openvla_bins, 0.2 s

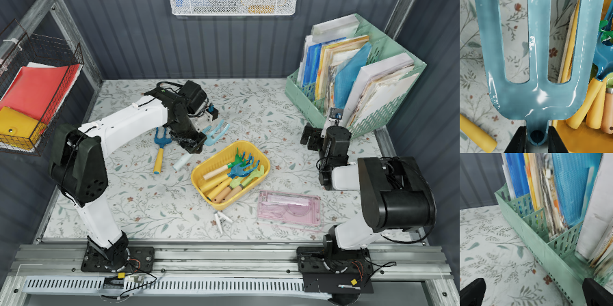R 303 -80 917, 13 -61 79, 99 15 -5, 90. L -106 -16 881, 19 43 88, 71 56 -42, 19. Camera 840, -3 -56 -83

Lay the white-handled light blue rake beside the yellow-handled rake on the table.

128 128 128 128 128 128 255 88 118 137 121 104 98 0
